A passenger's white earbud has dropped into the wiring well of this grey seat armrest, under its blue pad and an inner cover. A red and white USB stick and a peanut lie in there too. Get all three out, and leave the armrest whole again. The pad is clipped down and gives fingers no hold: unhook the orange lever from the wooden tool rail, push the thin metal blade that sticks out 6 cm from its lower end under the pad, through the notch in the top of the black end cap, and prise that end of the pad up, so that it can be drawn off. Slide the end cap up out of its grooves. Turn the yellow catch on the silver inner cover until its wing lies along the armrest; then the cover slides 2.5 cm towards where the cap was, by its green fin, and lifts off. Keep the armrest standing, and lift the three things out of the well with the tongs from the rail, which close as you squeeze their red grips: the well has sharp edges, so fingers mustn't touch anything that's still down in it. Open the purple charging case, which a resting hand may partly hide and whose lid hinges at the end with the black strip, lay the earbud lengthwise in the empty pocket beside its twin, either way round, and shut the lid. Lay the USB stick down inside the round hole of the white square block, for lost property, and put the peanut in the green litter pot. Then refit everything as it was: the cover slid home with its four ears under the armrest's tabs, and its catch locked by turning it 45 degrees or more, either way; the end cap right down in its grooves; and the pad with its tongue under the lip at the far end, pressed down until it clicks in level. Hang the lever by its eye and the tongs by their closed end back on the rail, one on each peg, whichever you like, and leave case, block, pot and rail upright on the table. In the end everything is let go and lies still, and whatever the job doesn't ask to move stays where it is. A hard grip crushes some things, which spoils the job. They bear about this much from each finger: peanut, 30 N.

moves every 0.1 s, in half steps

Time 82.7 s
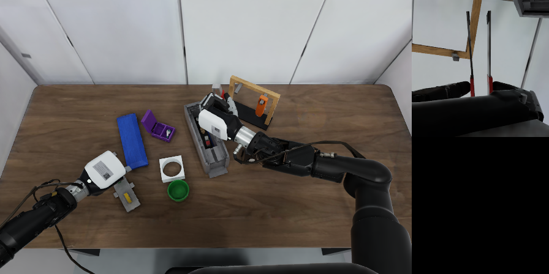C562 R510660369522515596403518519030e591647302 L430699321487597521583499555023e382637242

R524540485497532516500
R523542487492532518500e473574460
R514524490496520513500e481556467
R511526491493516515500
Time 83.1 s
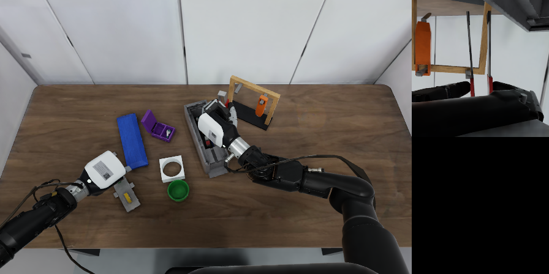C562 R513666367536521591407510535030e587658297 L430699321487597521583499555023e382637242

R514526494493518517500
R516522497493518515500
R511518499494512511500
R513510506495508509500e490526480
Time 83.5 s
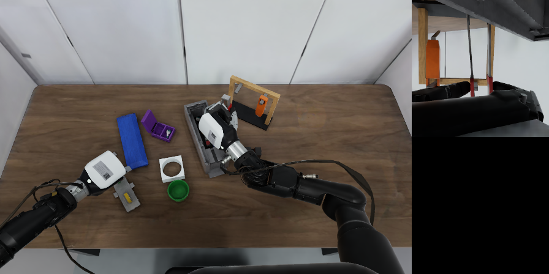C562 R515670367542529586410504543030e584663294 L430699321487597521583499555023e382637242

R513508511496508507500e492524480
R513510511498506506500
R510510509498504506500
R511508510496504505500
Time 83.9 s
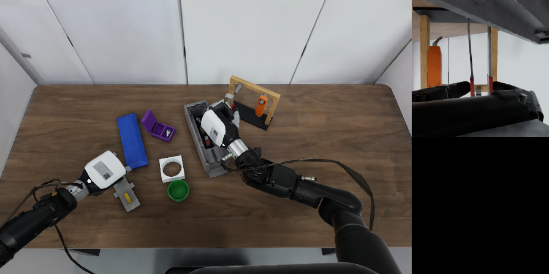C562 R517672369544533584411503546030e583666291 L430699321487597521583499555023e382637242

R506502506
R503500503e494514487
Re494514487
hold
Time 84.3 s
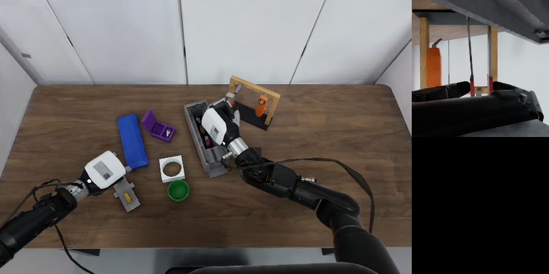C562 R517672369544535583411501546030e582667290 L430699321487597521583499555023e382637242

R504500499
hold
hold
hold
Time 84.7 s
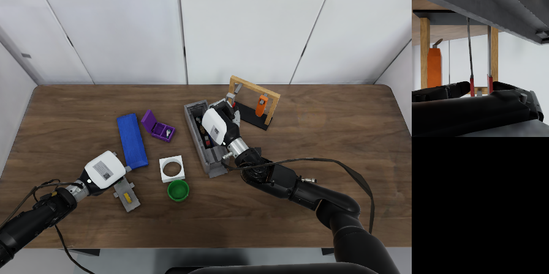C562 R518672369544534583412501547030e582667290 L430699321487597521583499555023e382637242

hold
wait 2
R509498511504500499500
R516494522509500499500
R520496530509500499500
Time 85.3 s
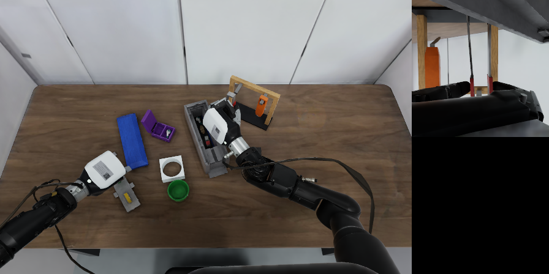C562 R519672371544532584411501546030e582667290 L430699321487597521583499555023e382637242

R522496530509500499500
R520494530508500501500e496508492
R517492531508498501500e492512491
R522500530506500502500
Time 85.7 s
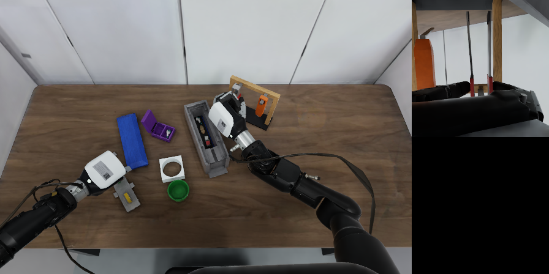C562 R522671377543526587411499545030e582668289 L430699321487597521583499555023e382637242

R521506526506500502500
R510510514
R501514504
R494516498e482520484
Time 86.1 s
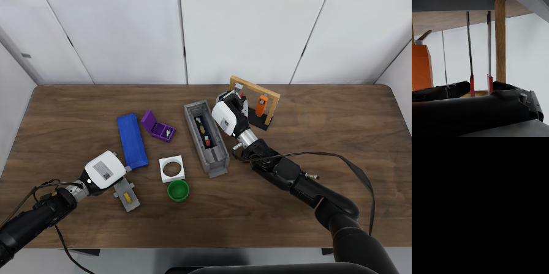C562 R524673379543524587410497545030e581669289 L430699321487597521583499555023e382637242

R494516498e483522482
R501514498
R503510499
R500504500
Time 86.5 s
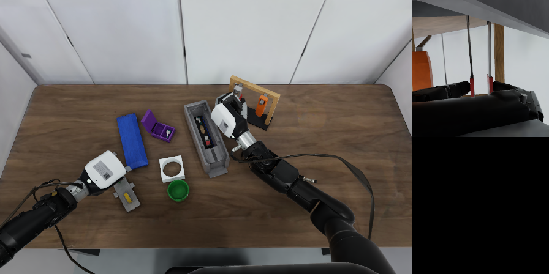C562 R524675379543524587411497545030e579671287 L430699321487597521583499555023e382637242

R497502501500500500521
R497500501500500500521
R498500499500498500512
R500498500
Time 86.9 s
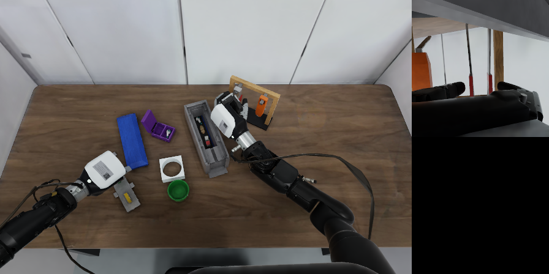C562 R524675379542524587410497544047e579671287 L430699321487597521583499555023e382637242

hold
hold
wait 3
R498504499496502501500
R498508499491504501500
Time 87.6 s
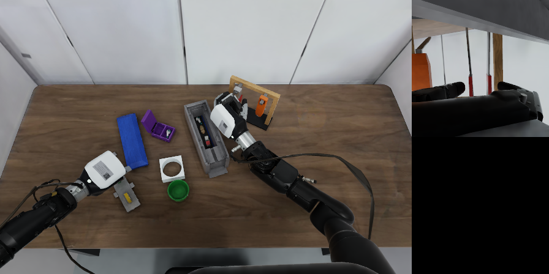C562 R523676379543526587410498545047e579671287 L430699321487597521583499555023e382637242

R499506502489504501500e489506494
R499504502491504501500e489506496
R498504499491504503500
R497510497489504501500
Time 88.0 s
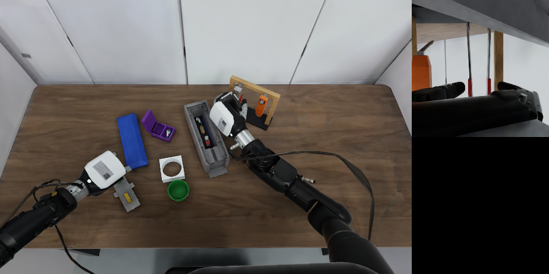C562 R523677379544532584412501547047e578672286 L430699321487597521583499555023e382637242

R498506499494502500500
hold
hold
hold
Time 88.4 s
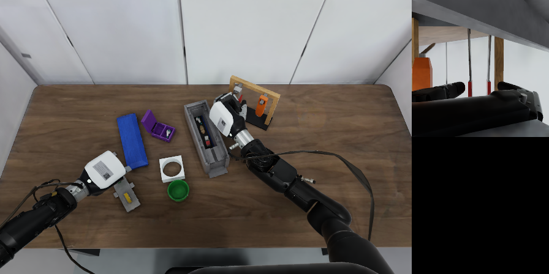C562 R523678379545533583412501547047e578672286 L430699321487597521583499555023e382637242

R500500500500502500472
R500500500500500500472
R500500500500500500490
hold
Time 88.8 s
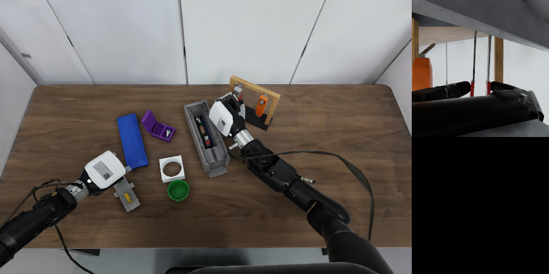C562 R523678379545533583412501547026e577672286 L430699321487597521583499555023e382637242

hold
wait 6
R502494501
R504488501
R502484501
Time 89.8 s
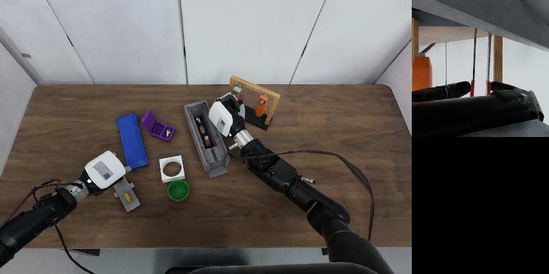C562 R523677379545534583412502547026e578672287 L430699321487597521583499555023e382637242

R502482501
R502486501
R499490502
R501494503
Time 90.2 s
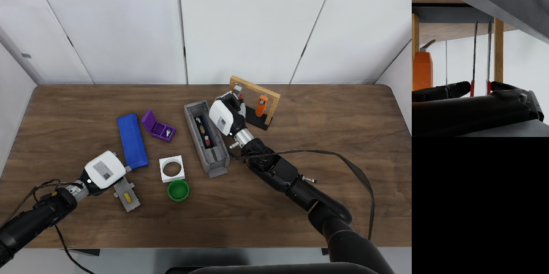C562 R523676379545534583412501547026e578671287 L430699321487597521583499555023e382637242

R501496503
R501496503
R501496503
R502496501
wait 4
R498498499
R500496500
R488498484
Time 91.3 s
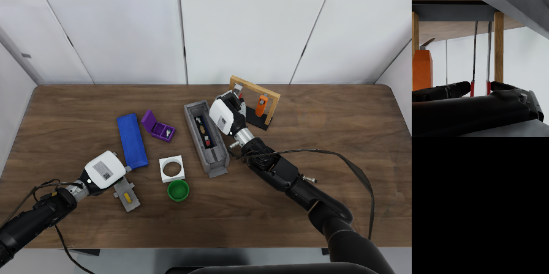C562 R523674379545534583412501547026e578671287 L430699321487597521583499555023e382637242

R479500468
R474502458
R473510453
R471490459506492494500
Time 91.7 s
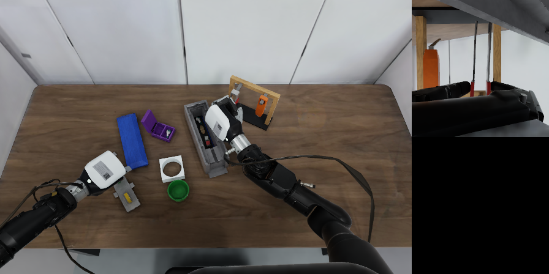C562 R519673372545532583412501547026e579672285 L430699321487597521583499555023e382637242

R469468465514486488500e524486510
R465452478517474487500e538466527
R467440491517468487500
R466434500513464492500
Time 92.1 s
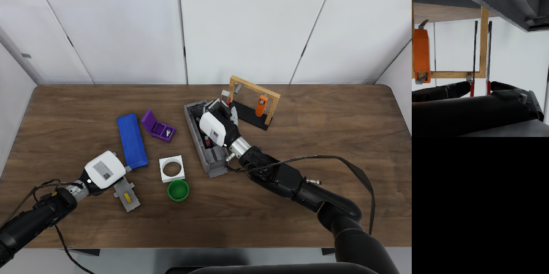C562 R513665368531522592405504531026e584668289 L430699321487597521583499555023e382637242

R464440501508462494500
R468454502499464496500
R471466505492466498500
R473476506485468499500
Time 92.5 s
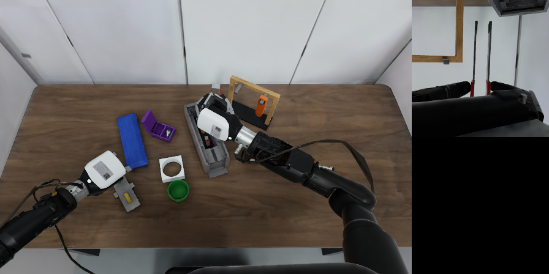C562 R506658368507526596400505505026e589659295 L430699321487597521583499555023e382637242

R475482507479472500500
R479490508477476499500
R479494506475478498500
R481500506473480498500
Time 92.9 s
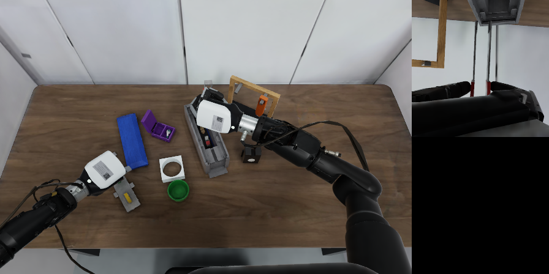C562 R501657368490544589401503487026e589651301 L430699321487597521583499555023e382637242

R483502507472480495500
R485506508472482495500e495440536
R487508508472484495500e492434537
R485514508471484491500
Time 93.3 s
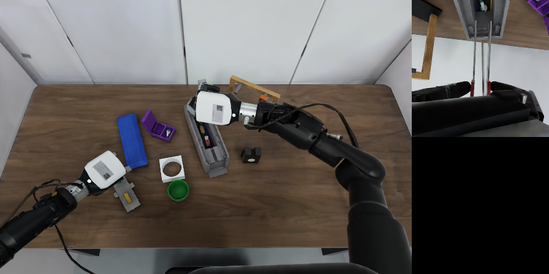C562 R498659368480563575403500474026e587642306 L430699321487597521583499555023e382637242

R482520505470484490500
R490524505481490494500
R492526504494496498500e489476513
R497530501e497478510
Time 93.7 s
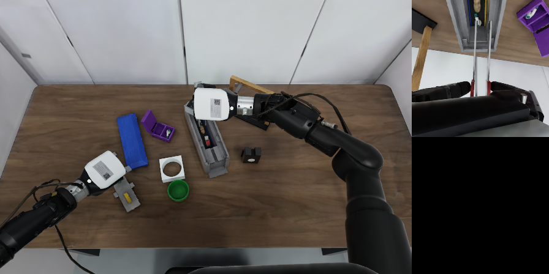C562 R495663368477572566405499468026e584637310 L430699321487597521583499555023e382637242

R502528501499498496500
R504522501
R501516503
R499516502e496488505
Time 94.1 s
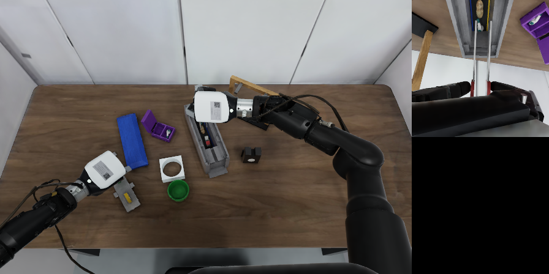C562 R496666369478572565405500468026e584635311 L430699321487597521583499555023e382637242

R500518500e496486507
R500518500
R500508500
hold
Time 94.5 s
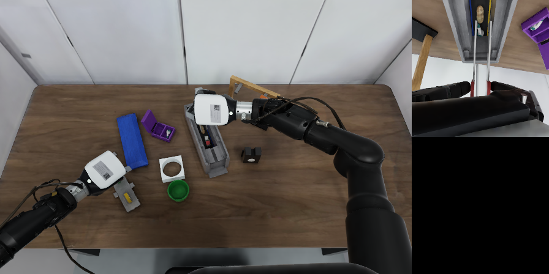C562 R496669369479573565405501468026e583634311 L430699321487597521583499555024e382637242

hold
hold
R503502499500498500512
R506506494501498496512
R511510493502498494505
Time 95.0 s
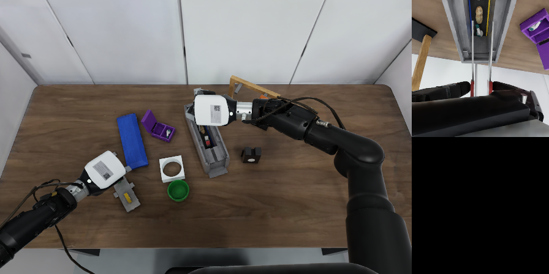C562 R496669368478572565406501467030e583634311 L430699321487597521583499555024e382637242

R510510495
R507508498
R505506497e501488503
R503506497e501488503
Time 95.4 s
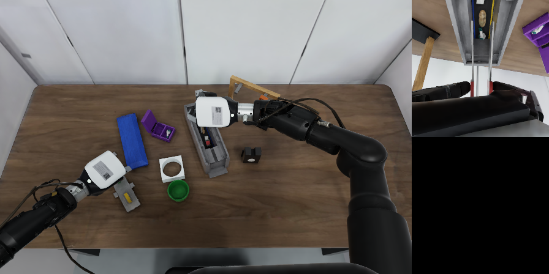C562 R497671368479573566406503467030e584633311 L430699321487597521583499555024e382637242

R501504498
hold
hold
hold
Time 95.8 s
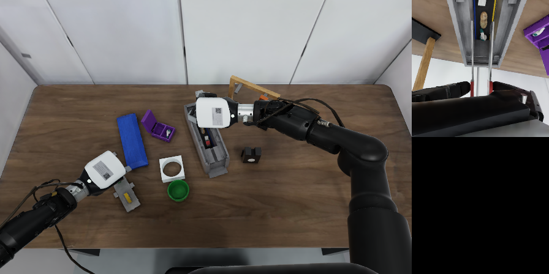C562 R497671367479573566406503467030e584632311 L430699321487597521583499555024e382637242

R500500500500500500492
R500500500500500500492
hold
hold
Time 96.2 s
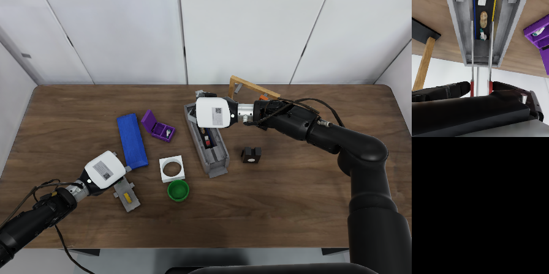C562 R497671367479572566406503467030e585633311 L430699321487597521583499555024e382637242

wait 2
R504508489510500501500
R507516477522500505500
R510528468523500505500
R516540465522500505500
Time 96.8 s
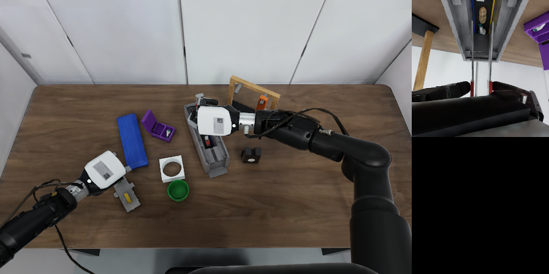C562 R498671364476560576406505466029e587637309 L430699321487597521583499555024e382637242

R512548470514500502500
R510558476506500502500
R507552485
R505544491
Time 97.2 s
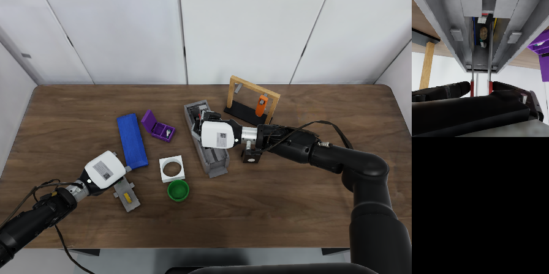C562 R500679361475556579406505467029e589643305 L430699321487597521583499555024e382637242

R502530492e497532484
R501518496e499528485
R503514497496502499474
R503510499498500499474
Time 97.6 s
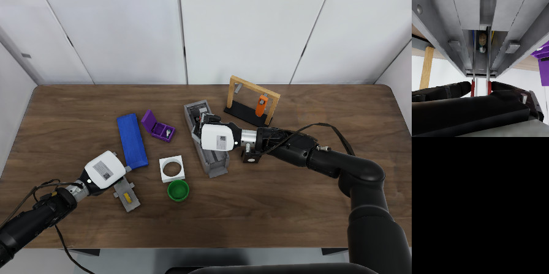C562 R499681360475556579406505467026e589646304 L430699321487597521583499555024e382637242

R503508499499500497480
R503508499499500497480
R503508499499500497480
R503508499
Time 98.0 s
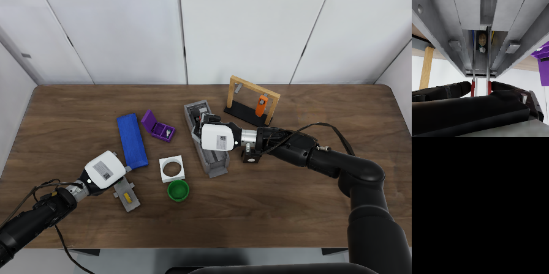C562 R499681360474556579406505466026e589646304 L430699321487597521583499555024e382637242

R501506498
R501488503
R499470508499500496490
R496458511
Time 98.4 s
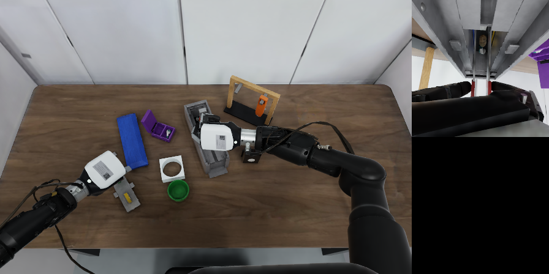C562 R499680360476558578406507466026e589645305 L430699321487597521583499555024e382637242

R492444518499500497490
R487446527489500494490
R483452532481498494490
R485452539481500494490
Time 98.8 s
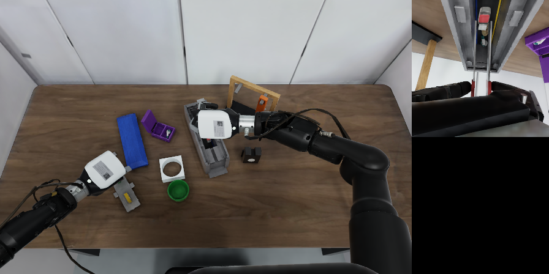C562 R498674364479567571407508465026e587637309 L430699321487597521583499555024e382637242

R485452541481500494490
R488462525489498496490
R491472514
R494486504
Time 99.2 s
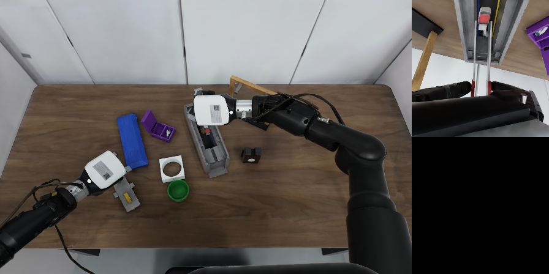C562 R497669368481573566407508464026e583631312 L430699321487597521583499555024e382637242

R496492501
R497494501
R497494501
R497494501
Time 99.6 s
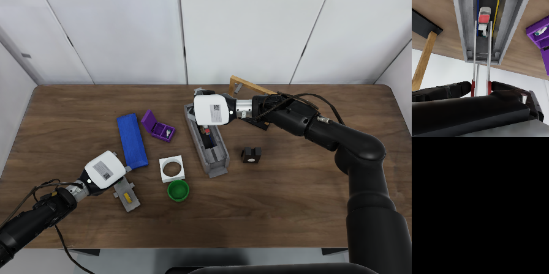C562 R497669368481573566407508464026e583631312 L430699321487597521583499555024e382637242

R498494499
R498496499
hold
hold
R502486501499504504490
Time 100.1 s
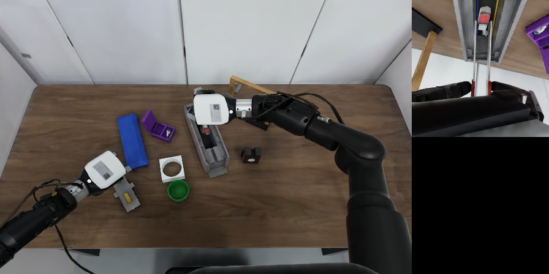C562 R496668368480573566407507464026e583631312 L430699321487597521583499555024e382637242

R502472501498506506490
R483458482
R467450464e508464507
R450466446e498470508
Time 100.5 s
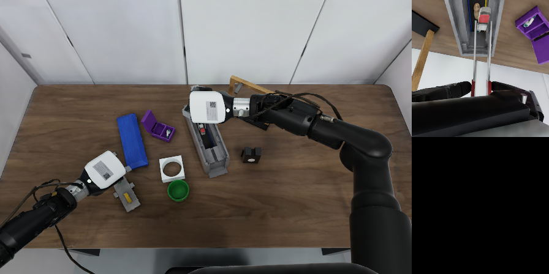C562 R493661364481574565405504468026e584628312 L430699321487597521583499555024e382637242

R445484442504496501490
R450502442
R450516440
R450524440500498500490
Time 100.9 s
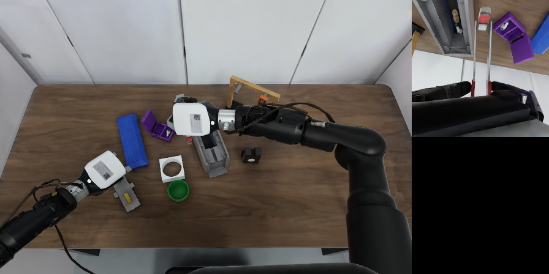C562 R483661354480572566406504467026e581629313 L430699321487597521583499555024e382637242

R455526443
R458530447
R460530454
R465530459
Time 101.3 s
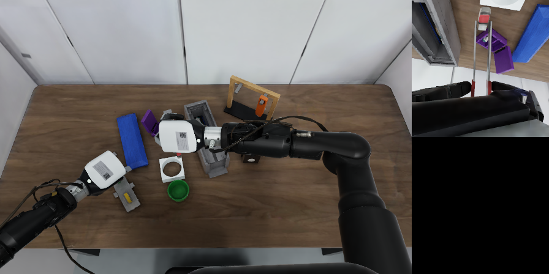C562 R475666345480572566406505466026e576633313 L430699321487597521583499555024e382637242

R473524466
R484524478
R490526486
R492526491
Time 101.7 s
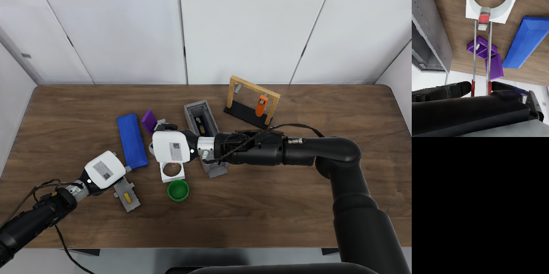C562 R471670341479572566406505465026e573637312 L430699321487597521583499555024e382637242

R496524494
R497518497
R497516497
R495516496
